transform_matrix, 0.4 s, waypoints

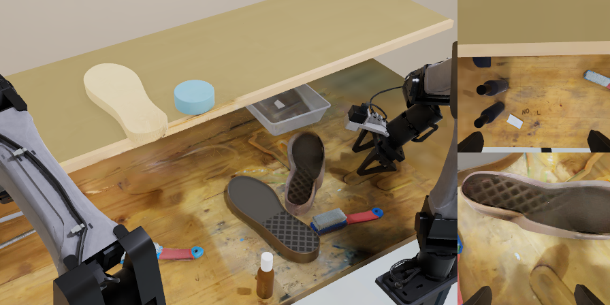R 273 -357 77, 38 53 -76, 83 -56 2, 74. L 272 360 310, 44 1 -90, 1 -100 -1, 92. Camera -364 356 854, 66 -39 -64, -51 -86 0
right matrix: 0.415 0.828 0.377 0.273 0.633 -0.561 0.534 -0.357 0.654 0.017 -0.757 0.077; gripper: 0.074
left matrix: 0.897 0.012 0.442 0.272 0.007 -1.000 0.013 0.360 0.442 -0.008 -0.897 0.310; gripper: 0.092

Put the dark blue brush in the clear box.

right matrix: 0.166 0.953 0.254 0.188 0.515 -0.303 0.802 -0.258 0.841 -0.002 -0.541 0.085
left matrix: 0.897 0.012 0.442 0.271 0.007 -1.000 0.013 0.360 0.442 -0.008 -0.897 0.311
